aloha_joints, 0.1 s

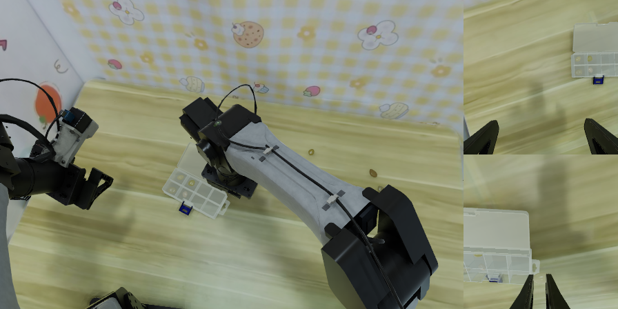R joints 46 118 97 -67 0 67, 277 61 75, 2 2 -100, -34 -94 -2, 14. L joints 37 74 64 -65 24 56, 250 329 169, 43 -19 -88, -39 -92 1, 91. Camera 61 10 723, 40 9 -91, 11 -99 -5
[0.639, 1.300, 1.116, -1.128, 0.419, 0.972, 0.99, 0.811, 2.064, 1.686, -1.167, -0.001, 1.163, 0.16]

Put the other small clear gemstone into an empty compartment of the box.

[0.639, 1.300, 1.116, -1.128, 0.419, 0.972, 1.00, 0.871, 2.206, 1.898, -1.230, -0.006, 1.256, 0.00]
